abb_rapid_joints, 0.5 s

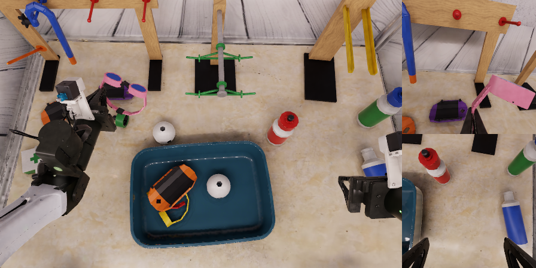R joints -12 61 64 -62 -9 -14, 255 -332 218, 53 6 -85, 7 -100 -2, 93. L joints -8 93 39 45 -1 -8, 461 241 180, 98 -13 -16, -11 -98 14, 4. Camera 154 -4 754, 34 1 -94, 2 -100 0
T_ROB_R: MoveAbsJ [-11.9,61.1,63.7,-62.5,-9.2,-13.6], vmax, fine, tool0;
T_ROB_R: g_MoveTo 93.2;
T_ROB_L: MoveAbsJ [-8.4,93.4,38.8,45.3,-1.1,-8.4], vmax, fine, tool0;
T_ROB_L: g_MoveTo 3.7;

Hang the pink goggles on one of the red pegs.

T_ROB_L: MoveAbsJ [-4.4,105.9,47.8,64.4,-11.5,-21.2], vmax, fine, tool0;
T_ROB_L: g_MoveTo 0.0;
